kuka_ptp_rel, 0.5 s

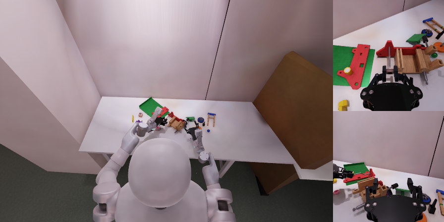R joints 0 17 -13 -98 13 -4 3, 558 -166 130, 95 29 13, 28 -96 6, 69. L joints -40 22 40 -82 -37 40 -7, 622 26 91, 70 -54 -47, -61 -79 0, 18. Camera -122 -31 1109, 63 4 -78, 4 -100 -1

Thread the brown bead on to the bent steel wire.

L: PTP_REL {A1 -6.26, A2 -4.72, A3 1.87, A4 7.65, A5 0.58, A6 3.80, A7 -0.70}
L: GRIP(3.9)
